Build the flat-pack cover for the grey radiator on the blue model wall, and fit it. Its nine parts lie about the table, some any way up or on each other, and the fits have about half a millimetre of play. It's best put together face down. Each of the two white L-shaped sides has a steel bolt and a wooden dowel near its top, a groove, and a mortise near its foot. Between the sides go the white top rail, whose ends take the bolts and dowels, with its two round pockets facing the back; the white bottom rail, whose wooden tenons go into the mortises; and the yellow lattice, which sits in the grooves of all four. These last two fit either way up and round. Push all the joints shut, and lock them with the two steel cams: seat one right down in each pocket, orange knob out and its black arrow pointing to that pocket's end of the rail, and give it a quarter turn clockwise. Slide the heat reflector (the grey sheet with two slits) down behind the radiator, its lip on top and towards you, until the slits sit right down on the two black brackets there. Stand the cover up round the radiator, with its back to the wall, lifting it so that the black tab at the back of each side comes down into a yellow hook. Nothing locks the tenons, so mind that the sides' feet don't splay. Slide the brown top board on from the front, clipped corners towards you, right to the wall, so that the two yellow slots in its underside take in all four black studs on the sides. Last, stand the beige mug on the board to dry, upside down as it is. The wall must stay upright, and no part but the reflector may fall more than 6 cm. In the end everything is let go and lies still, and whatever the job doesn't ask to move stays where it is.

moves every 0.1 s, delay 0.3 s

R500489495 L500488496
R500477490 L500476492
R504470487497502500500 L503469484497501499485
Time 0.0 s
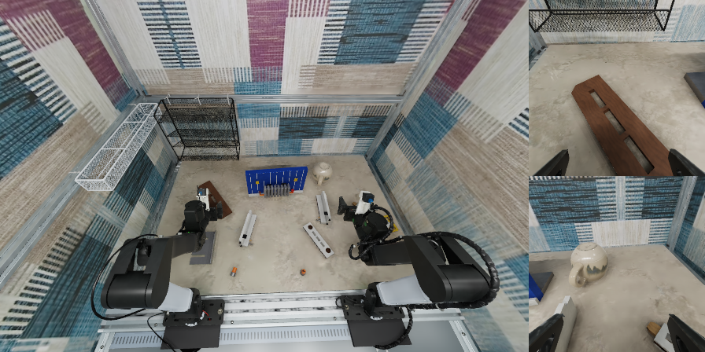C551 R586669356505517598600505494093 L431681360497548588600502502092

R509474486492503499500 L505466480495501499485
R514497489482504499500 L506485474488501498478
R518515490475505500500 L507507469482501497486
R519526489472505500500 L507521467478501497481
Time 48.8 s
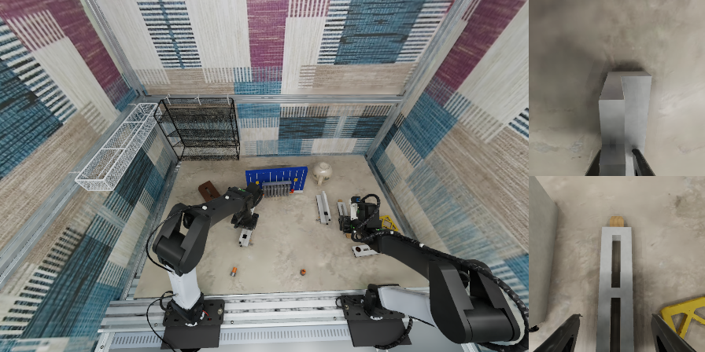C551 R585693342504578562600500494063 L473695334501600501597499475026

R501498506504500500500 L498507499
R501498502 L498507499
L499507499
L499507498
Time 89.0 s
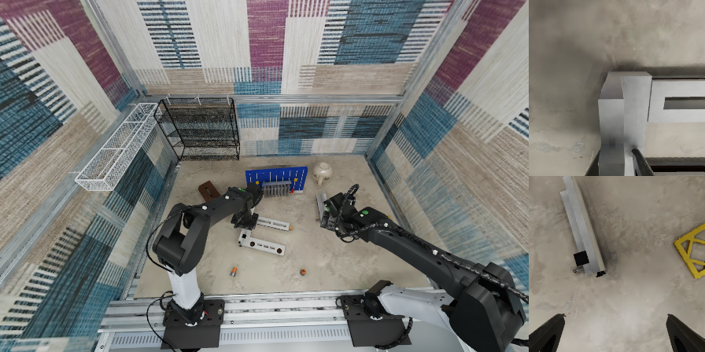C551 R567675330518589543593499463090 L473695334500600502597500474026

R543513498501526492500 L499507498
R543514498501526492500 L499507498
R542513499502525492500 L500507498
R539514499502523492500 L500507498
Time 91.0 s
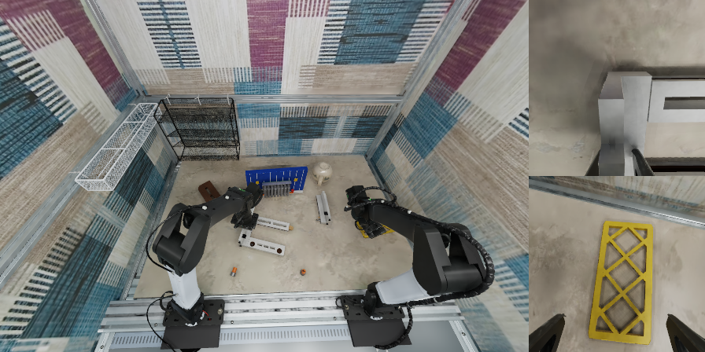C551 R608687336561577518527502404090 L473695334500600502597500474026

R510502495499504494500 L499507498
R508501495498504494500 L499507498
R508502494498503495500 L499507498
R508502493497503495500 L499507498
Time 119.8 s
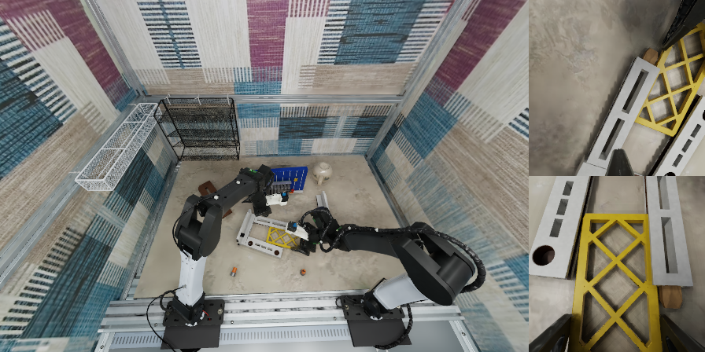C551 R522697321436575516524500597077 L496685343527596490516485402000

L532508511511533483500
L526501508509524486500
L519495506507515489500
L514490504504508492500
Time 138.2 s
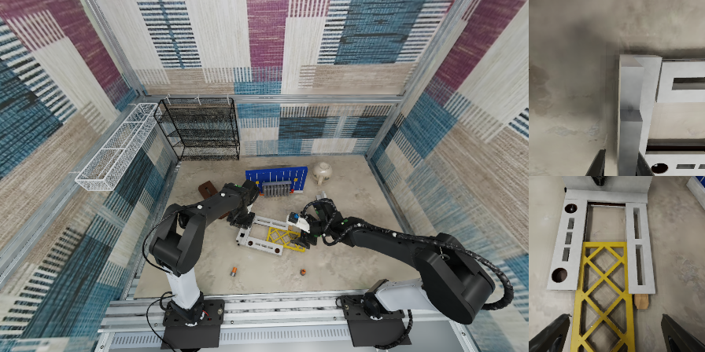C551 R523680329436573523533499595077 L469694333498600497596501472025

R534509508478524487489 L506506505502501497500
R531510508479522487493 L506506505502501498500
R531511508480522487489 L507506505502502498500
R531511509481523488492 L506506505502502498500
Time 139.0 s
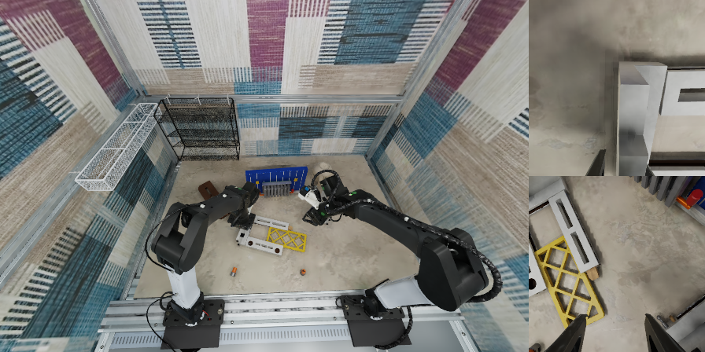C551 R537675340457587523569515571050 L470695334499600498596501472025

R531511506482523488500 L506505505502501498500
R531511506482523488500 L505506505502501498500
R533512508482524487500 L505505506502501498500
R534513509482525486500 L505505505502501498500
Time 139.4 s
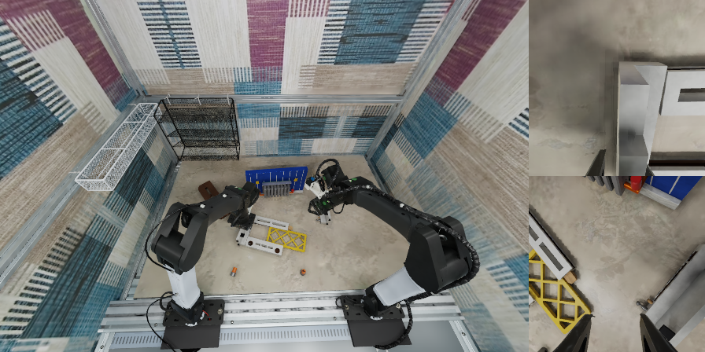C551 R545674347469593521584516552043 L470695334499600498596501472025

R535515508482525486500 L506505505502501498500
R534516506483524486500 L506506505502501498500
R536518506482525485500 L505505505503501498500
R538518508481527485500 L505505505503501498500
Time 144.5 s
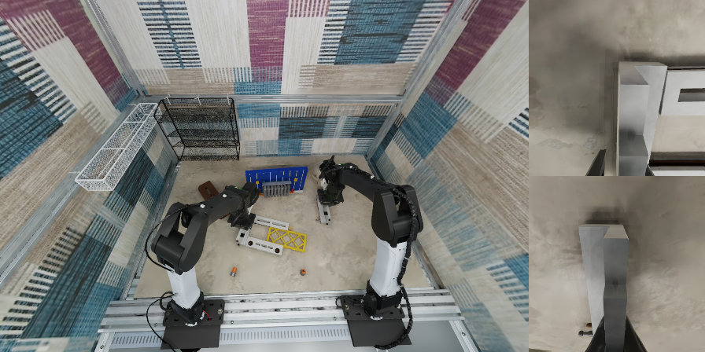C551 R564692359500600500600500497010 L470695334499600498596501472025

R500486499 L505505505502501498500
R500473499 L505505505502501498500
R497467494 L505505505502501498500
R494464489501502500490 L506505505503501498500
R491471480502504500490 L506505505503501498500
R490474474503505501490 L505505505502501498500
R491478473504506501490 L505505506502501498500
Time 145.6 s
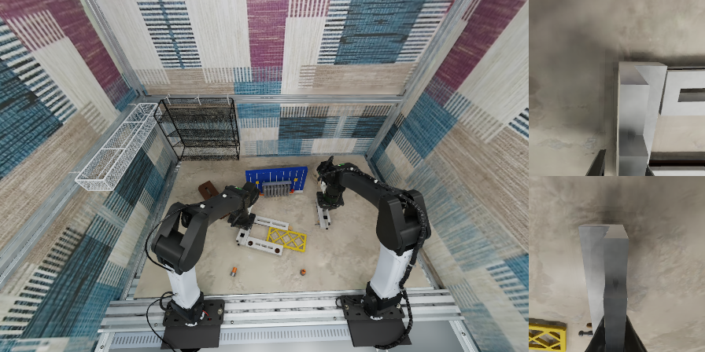C551 R560685349501600496600498495010 L470695334499600498596501472025

R488487477506508502490 L505505506502501498500
R488488478506508502490 L505505505502501498500
R489488479505508502490 L505505505503501498500
R490489481505508502490 L506505505502501498500
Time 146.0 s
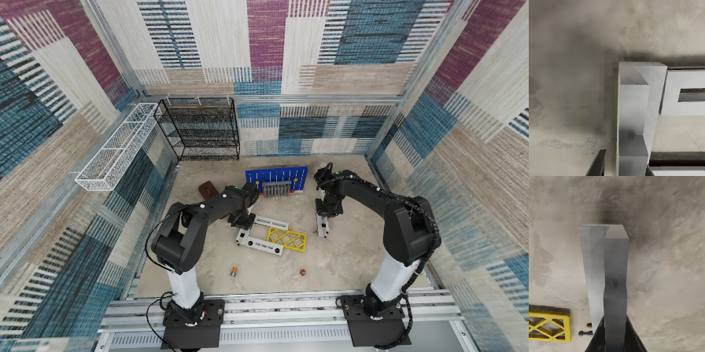C551 R557685340502600495600498491010 L470695334499600498596501472025

R490490481505508502490 L505505505502501498500
R489491477505508502490 L505505505503501498500
R488490475505508502490 L505505505502501498500
R488491476505508502490 L505506505502501498500
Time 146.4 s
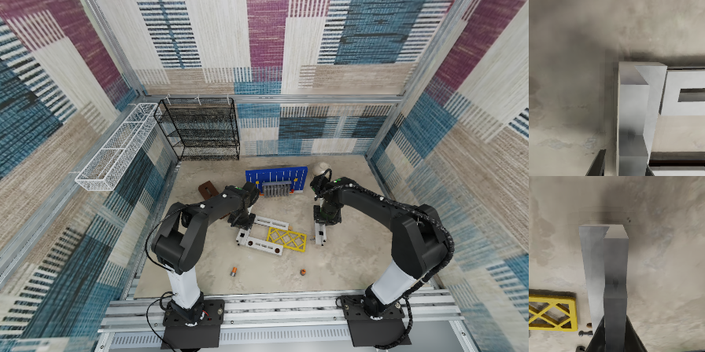C551 R553685331502600496599498486010 L470695334499600498596501472025

R489491478505509502490 L505505505502501498500
R490492480504509502490 L506505505503501498500
R491493481504509502490 L506505505503502498500
R489502485504508502490 L505505505502501498500
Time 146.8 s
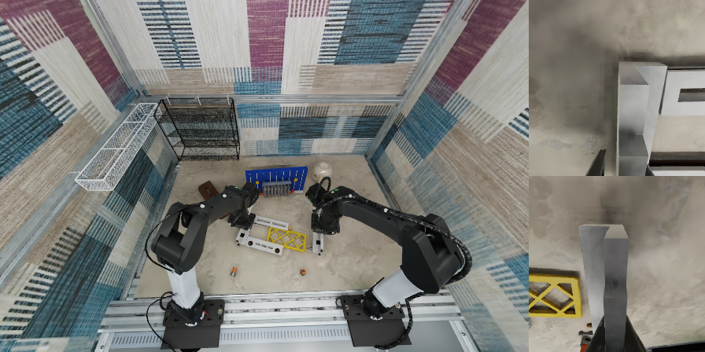C551 R549685322502600496598497481010 L470695334499600498596501472025

R487511489504507503490 L505505506502501498500
R487516497504505503490 L505505505502501498500
R487516504504504503490 L506505505503501498500
R485510509504504503490 L506505505502501498500
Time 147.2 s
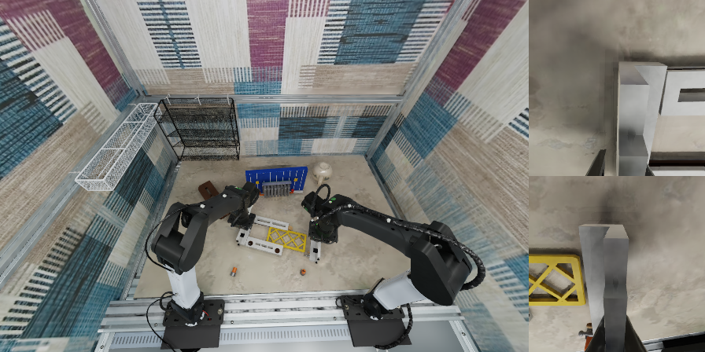C551 R546686314502600497597497476010 L470695334499600498596501472025

R483505509503503502490 L505506505502501498500
R483500508503502502490 L505505506503501498500
R483497509502502502490 L505505505503501498500
R482497509 L506505505502501498500
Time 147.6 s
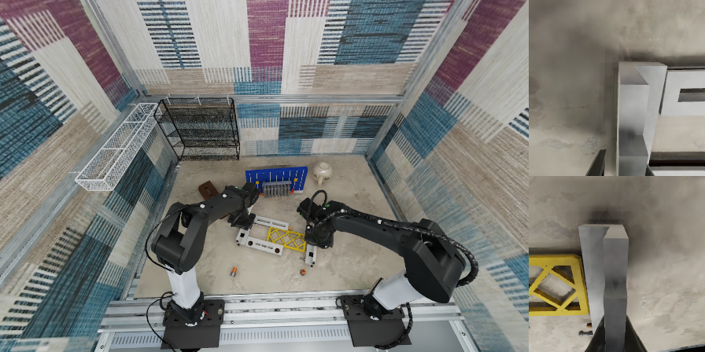C551 R543691314502600498596498474010 L470695334499600498596501472025

R481496508 L505505505502501498500
R481496507 L505505505502501498500
R480496507 L505505505503501498500
R485496506 L506505505503501498500
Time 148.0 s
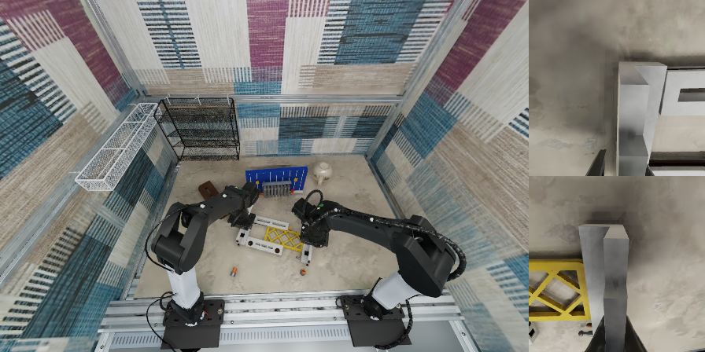C551 R539691315502600498596497473010 L470695334499600498596501472025

R486496506502501502490 L506505505502501498500
R487496506 L505505505502501498500
R485496506 L505505506502501498500
R485496506 L505505506503501498500
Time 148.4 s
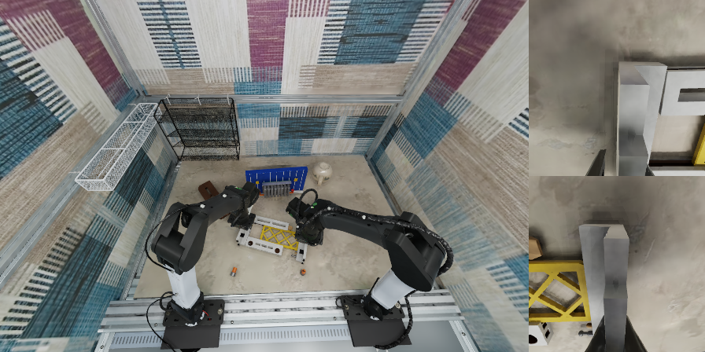C551 R535691316502600499596498472010 L470695334499600498596501472025

R486496506 L505505505503501498500
R486496506 L506505505502501498500
R488496506 L506505505502501498500
R491496505 L505505505502501498500
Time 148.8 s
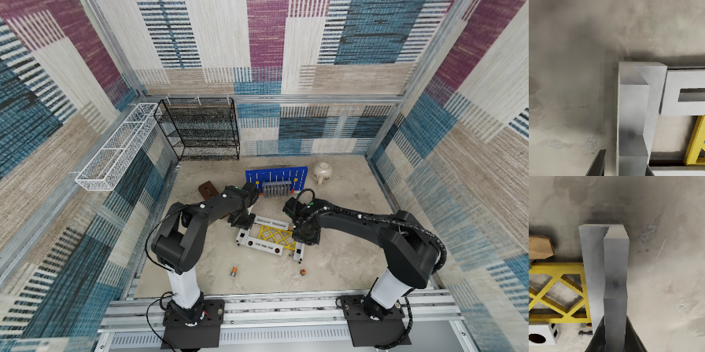C551 R532691317502600499596497473010 L470695334499600498596501472025

R493496504 L505505505502501498500
R494496504 L505505505503501498500
R494496504 L506505505503501498500
R494496504 L505505505502501498500
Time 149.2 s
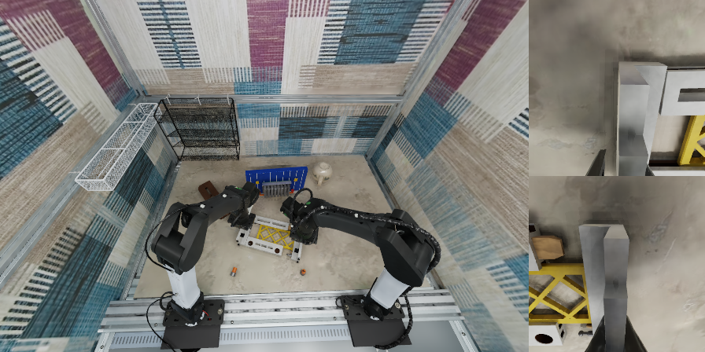C551 R530691317502600499596497472010 L470695334499600498596501472025

R494496504 L505505505502501498500
R495496504 L505505505502501498500
R497497503 L506505505503501498500
R498497502 L505505505503501498500
R499498501 L505505505502501498500
R499498501 L505505505502501498500
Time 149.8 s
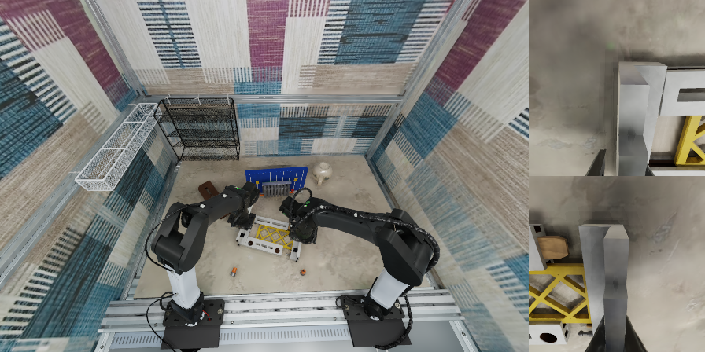C551 R529691318502600499596498472010 L470695334499600498596501472025

R499498501 L505505505502501498500
R499498501 L506505505503501498500
L505505505502501498500
L505505505502501498500
L505505505502501498500
L506505505503501498500
R499500500500501501490 L506505505503501498500
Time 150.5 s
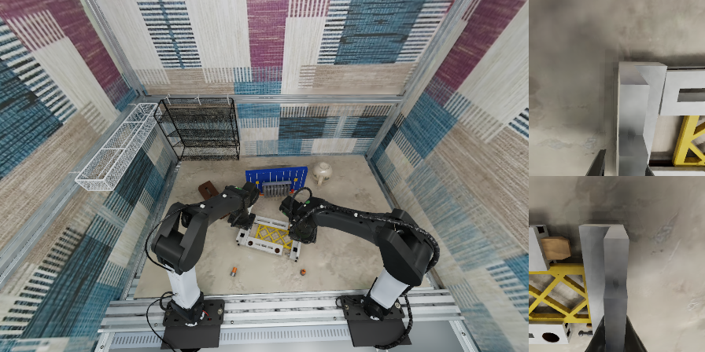C551 R529691318501600499596499472010 L470695334499600498596501472025

R498501499501502501490 L505505505502501498500
R498501499501503502490 L505505505502501498500
R497501499501503502490 L505505505502501498500
R498501499501503502490 L505505505503501498500
R499502498501503502490 L505505505502501498500
R499502497501504502490 L505505505502501498500
R499502497501504502490 L506505505502501498500
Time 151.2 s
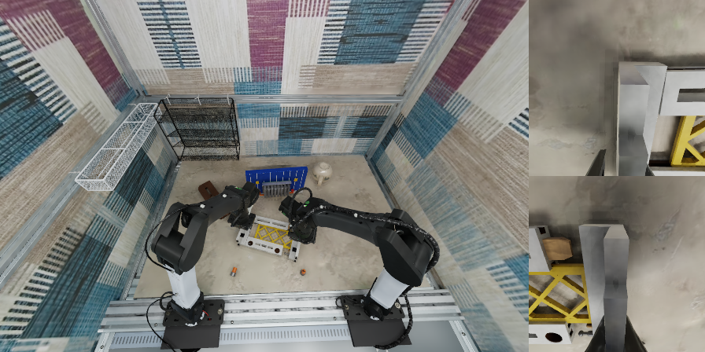C551 R528691318500600500595500469010 L470695334499600498596501472025

R500502497501503501490 L506505505503501498500
R501502497 L506505505503501498500
R501501498 L505505505502501498500
R501501498 L505506505502501498500
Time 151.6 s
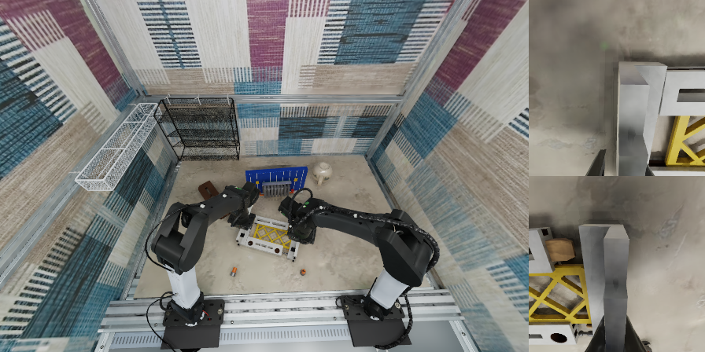C551 R527691318499600500594501466010 L470695334499600498596501472025

R500501499 L505505505502501498500
R499501499 L505505505502501498500
L505505505503501498500
L505505505503501498500
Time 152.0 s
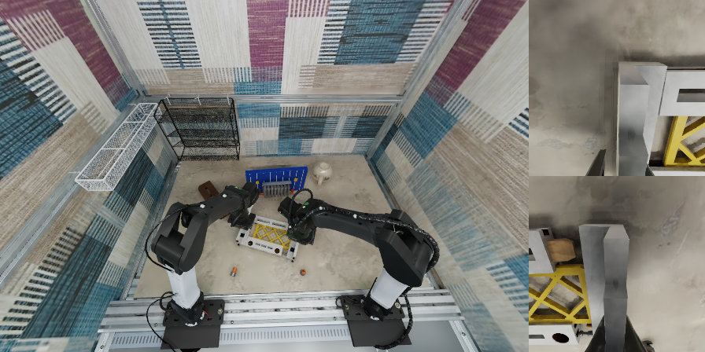C551 R527691318499600500594501465010 L470695334499600498596501472025

L506505505502501498500
L505505505502501498500
L505505505502501498500
L505505505503501498500
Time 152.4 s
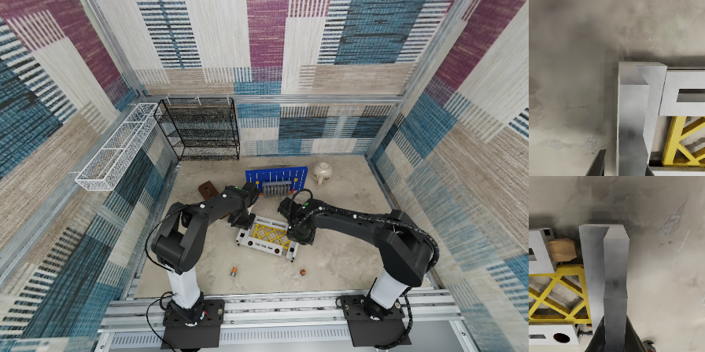C551 R527691318499600501594501465010 L470695334499600498596501472025

L506505505502501498500
L506505505502501498500
L505505505502501498500
L505505505503501498500
L505505505503501498500
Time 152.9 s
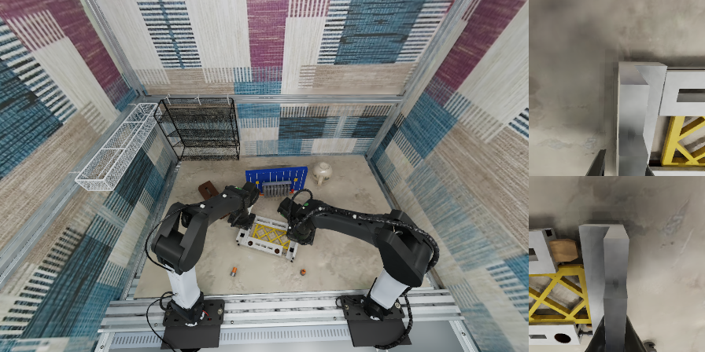C551 R526691318498600501594502465010 L470695334499600498596501472025

L505505505502501498500
L505505505502501498500
L505505505502501498500
R500500500 L506505505502502498500
R499500499 L506505505503501498500
L506505505503501498500
R499500500 L505505505502501498500
R498500501500501500490 L505505506502501498500
R498500501 L505505505502501498500
R497500501500502500490 L506505505502501498500
R497500501500503499490 L505505505503501498500
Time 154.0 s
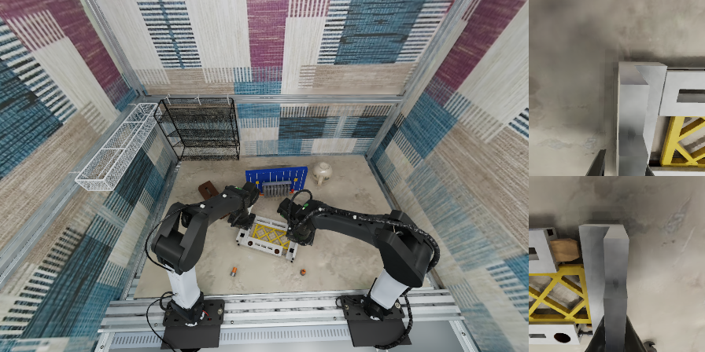C551 R526691317498600501594502465010 L470695334499600498596501472025

R496500502500503499490 L505505505503501498500
R496500503500504500490 L505505505502501498500
R496500505500503500490 L505505505502501498500
R496500505 L506505505502501498500
R495500505 L506505505503501498500
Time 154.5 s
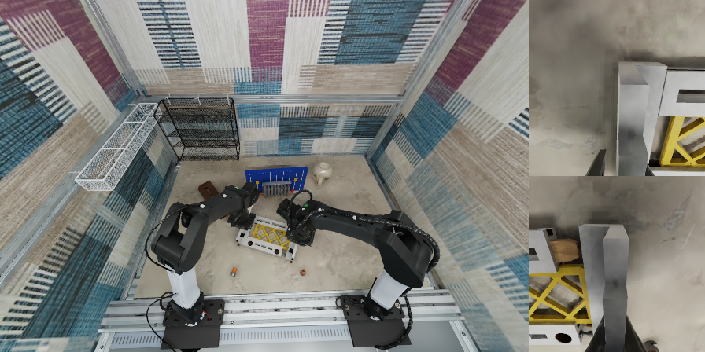C551 R526691317499600501593502464010 L470695334499600498596501472025

R495500505 L505505505503501498500
R495500505 L505505505502501498500
R496502504 L505506505502501498500
R497503503 L505505505502501498500
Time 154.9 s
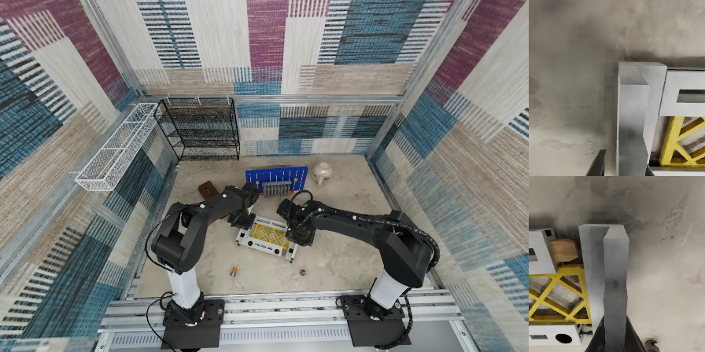C551 R526691317499600501593501463010 L470695334499600498596501472025

R499503502 L505505505502501498500
R499502501 L505505505503501498500
L506505505503501498500
L506505505502501498500
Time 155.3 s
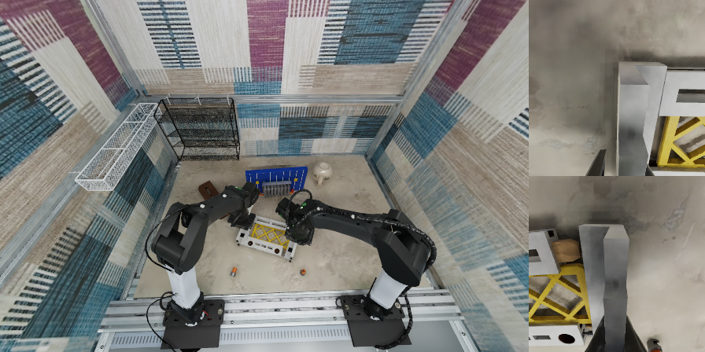C551 R525691317499600501592501462010 L470695334499600498596501472025

R499500501500499500490 L505505505502501498500
R499500501500498500490 L505505505502501498500
R498500502500497501490 L505505505503501498500
R499500503500497501490 L505505505503501498500
R498500503500496501490 L505505505502501498500
R498500502500495501490 L505505505502501498500
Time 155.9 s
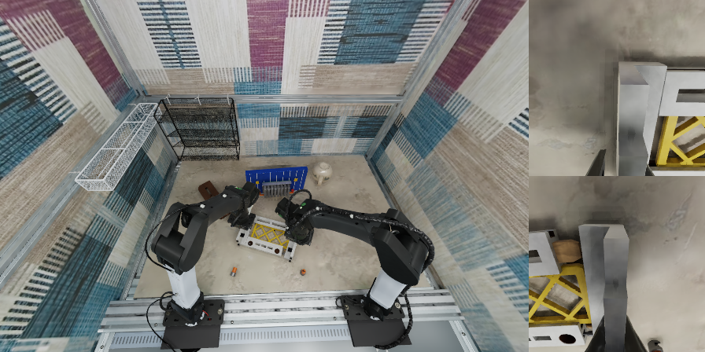C551 R525691318499600501592501462010 L470695334499600498596501472025

R497500502500495501490 L506505505502501498500
R497500502500495501490 L506505505502501498500
R496500501500495501490 L505505505503501498500
R496500500499495500490 L505505505503501498500
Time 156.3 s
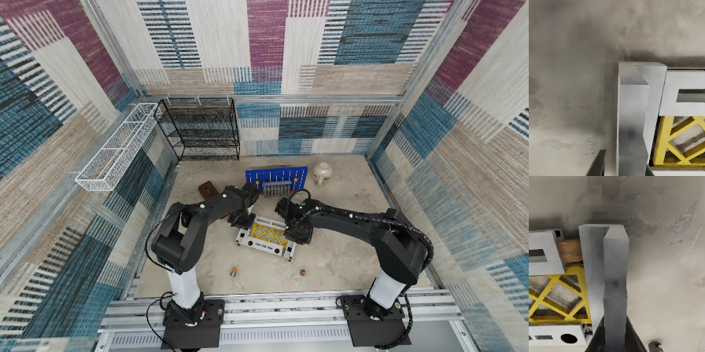C551 R524691318499600501594502465010 L470695334499600498596501472025

R495500500499495500490 L505505505502501498500
R495500500499496500490 L505506505502501498500
R496500500499496500490 L505505505502501498500
R495499500500496501490 L506505505503501498500
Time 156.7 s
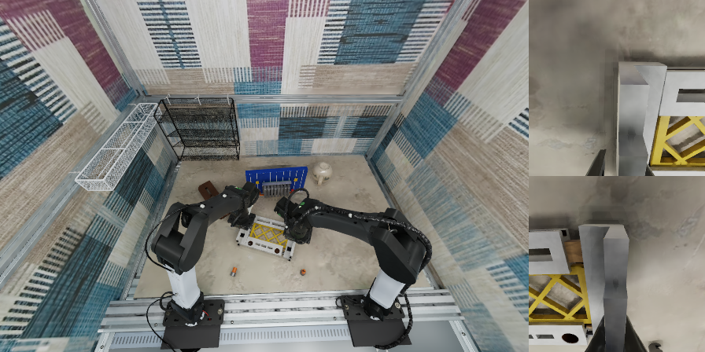C551 R524691319499600501594502467010 L470695334499600498596501472025

R493499500500497501490 L506505505503501498500
R492499499 L505505505502501498500
R490499499 L505505506502501498500
R490499500500498502490 L505505505502501498500
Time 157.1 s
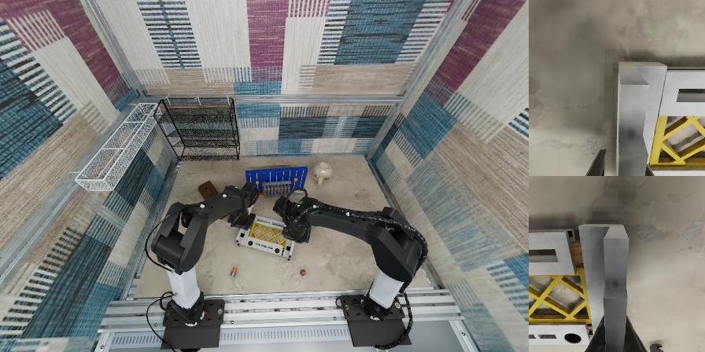C551 R523691320499600501595501468010 L470695334499600498596501472025

R490499500500498503490 L506505505502501498500
R488498501501498504490 L506505505503501498500
R488498501501498504490 L505505505503501498500
R489498501501499504490 L505505505502501498500
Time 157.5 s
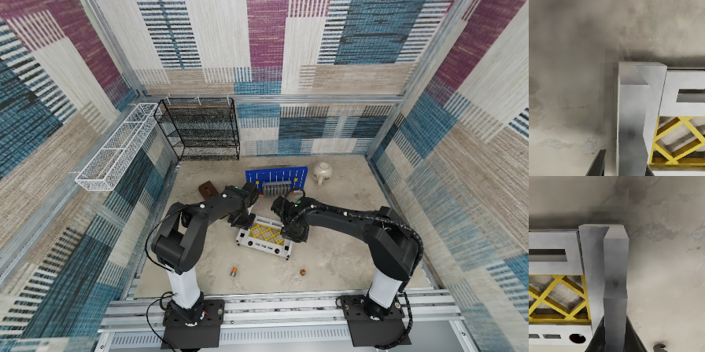C551 R521691320499600501595501469010 L470695334499600498596501472025

R489498502501499504490 L505505505502501498500
R489498502501499504490 L505505505502501498500
R489498502501499504490 L505505505502501498500
R489498502501499505490 L505505505503501498500
R490498502501499505490 L506505505502501498500
R491498503501499504490 L506505505502501498500
R491498503502499504490 L505505505502501498500
R492498503502500504490 L505505505503501498500
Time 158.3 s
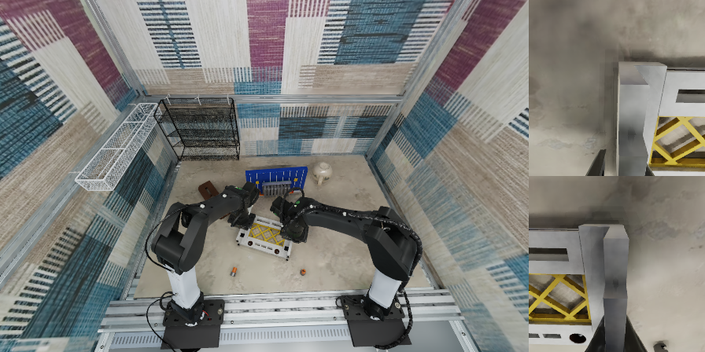C551 R521692319499600501595501470010 L470695334499600498596501472025

R492498503502500504490 L505505505503501498500
R492498503502500504490 L506506505502501498500
R496499501501500502533 L503491503501501499506
R500500500500500500533 L500476500500500500506
R504489498500500499524 L501463499500500500507
R517480492497500493500 L502452499
R522468489496499491500 L503449502500495496480
R526457486495498490500 L503448504499489494478
R530462478495490489500 L505460506498483491483
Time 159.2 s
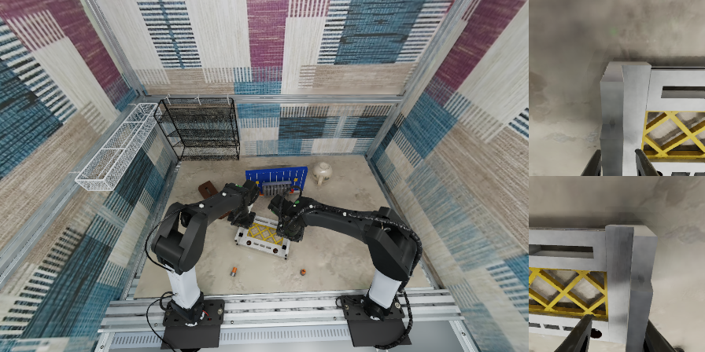C551 R515690322491599504595510471042 L470692335498600497596501472032

R531470473495483489500 L511469508497479488495
R539486463493475484500 L512479511495472486491
R545498458492471480500 L511484517492465484494
R546504459492470480496 L511497515492470486500
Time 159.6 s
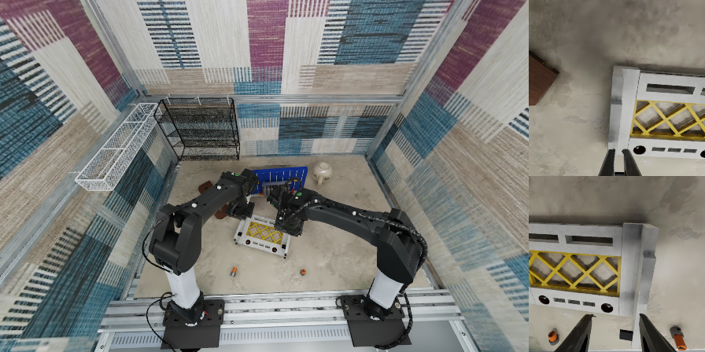C551 R512678323487599507596515475042 L470681338502600498598498482007

R547505461492471480500 L509507510493478489500
R549507461492469480500 L509506502496487493500
R549509460492467479500 L508501502499493495500
R549511461492468479500 L506498502500496496500
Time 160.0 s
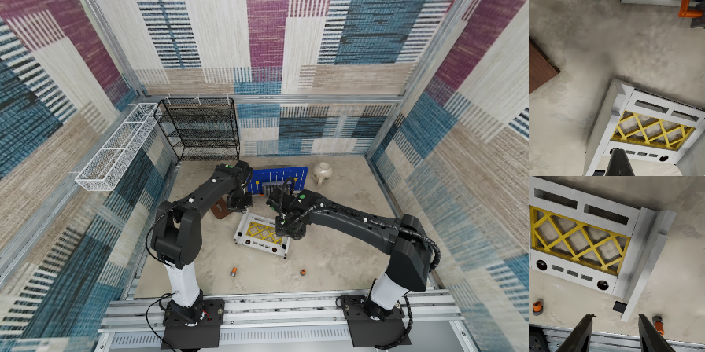C551 R512673316487599505599513505039 L472679344515599494598485514000

R548511463493470480500 L505496502500498497500
R548512464493469480500 L504497501500499497500
R549513463493467480500 L504497501
R548514465494468480500 L503497501
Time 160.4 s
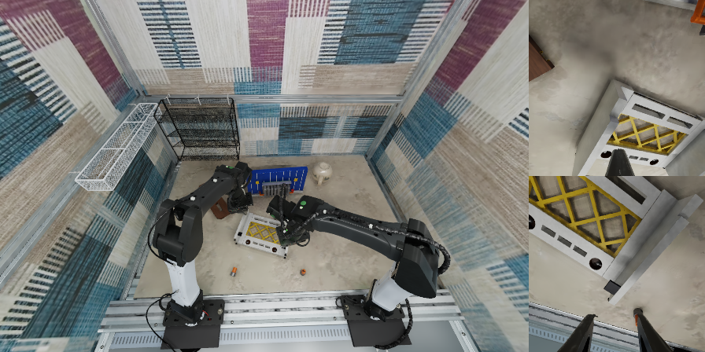C551 R514674309490599502593509535039 L473680344518598494597484520000

R549514468494470480500 L502497502
R549517467494467480500 L501497502
R550520465494463480500 L501498502
R550522464494462481500 L500498502
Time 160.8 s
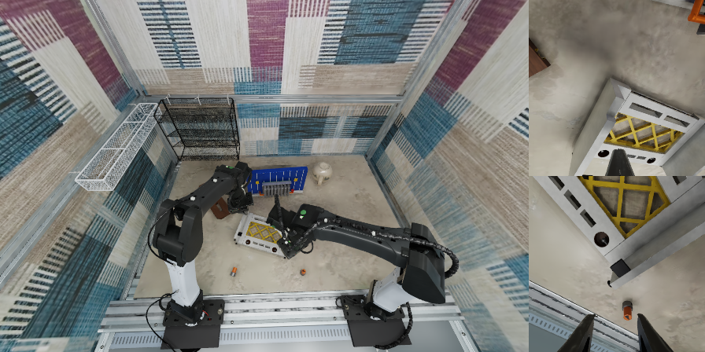C551 R516676302493600499581506558039 L474680344520598493596482520000

R548522467494463481500 L500498502
R545516478495474483500 L500498502
R542510486496484484500 L500498502
R541506491497492484500
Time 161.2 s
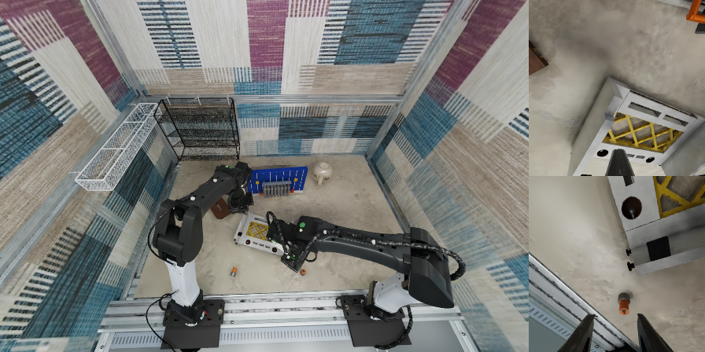C551 R518680294498600496557504582039 L474680344520598493596482520000

R542505492498496483500
R543505491498498483500
R543505491497498483500
R540504491497499484500
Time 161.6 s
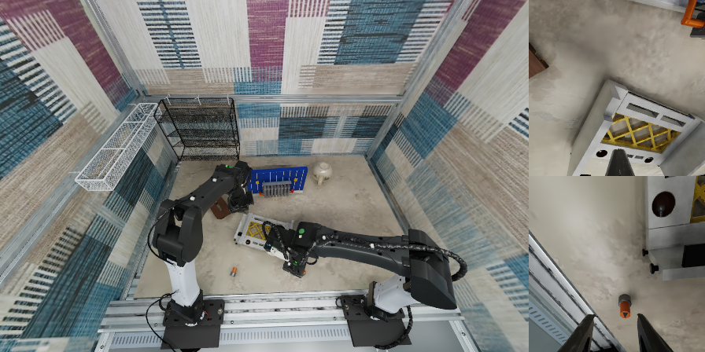C551 R518682292498600496542504591039 L474679344521598494596481520000

R533501492497499486500
R526500492497500488500
R520499493497500491500
R515499494497501493500
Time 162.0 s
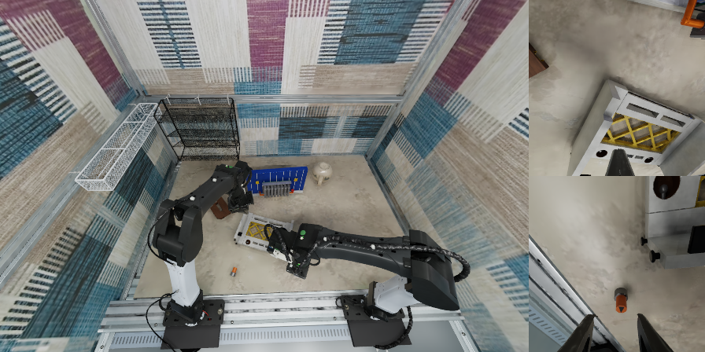C551 R523684291504600497540501591039 L474679344521598494596481520000

R511499495497501495500
R507499497498501497500
R503500498
hold
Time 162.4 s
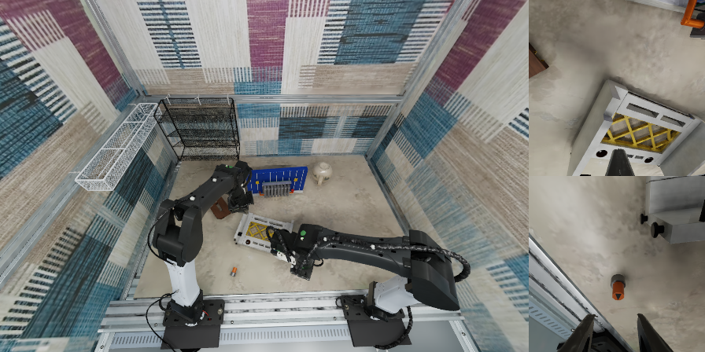C551 R527684290511599496540500592039 L474679344521598494596481520000

hold
hold
hold
R501508502500502500500
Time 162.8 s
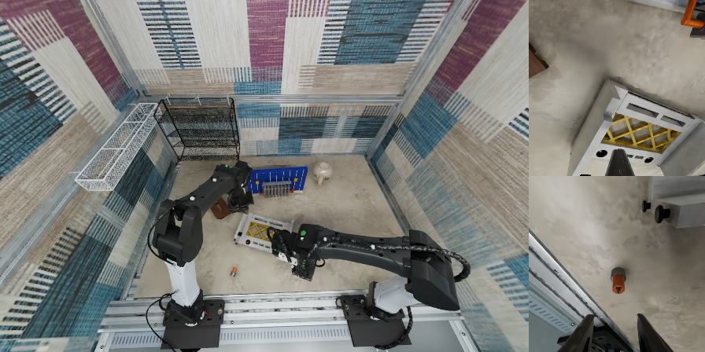C551 R529683289513599494540500592039 L474679344521598494596481520000

R502515503500503500500
R502515503500503500500
R498516503
R495516503
R495517502
R495517502
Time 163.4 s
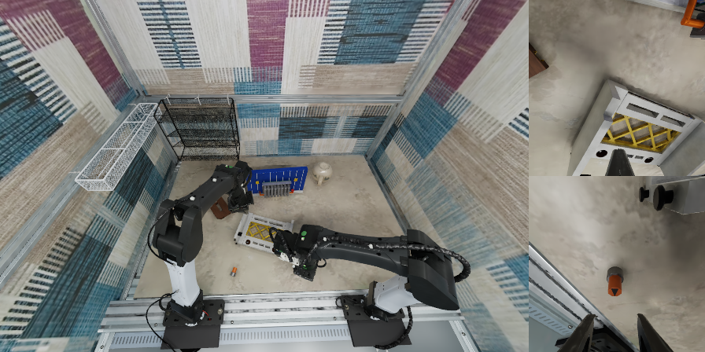C551 R531686289514599494542500591039 L474679344521598494596481520000

R495514502
R495513502
R496514502
R497515502
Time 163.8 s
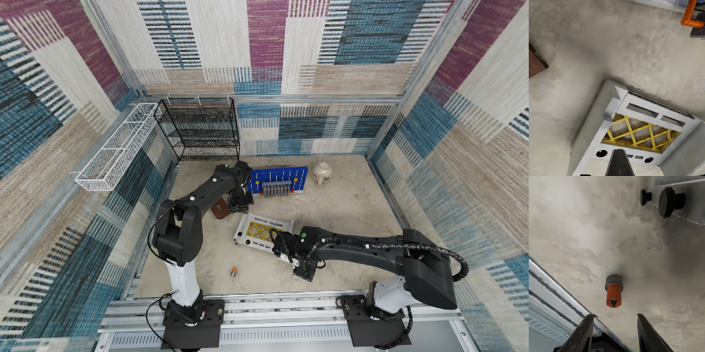C551 R531690290513599494542500591039 L474679344521598494596481520000

R497514501
R496510501
R496507501
R497506501
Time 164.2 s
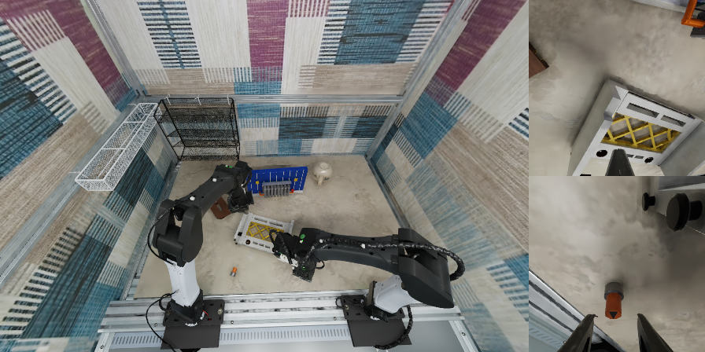C551 R531692290513599494542500591039 L474679344520598494596481520000

R498506501
R498506501
R498505500
R499503500500501499461
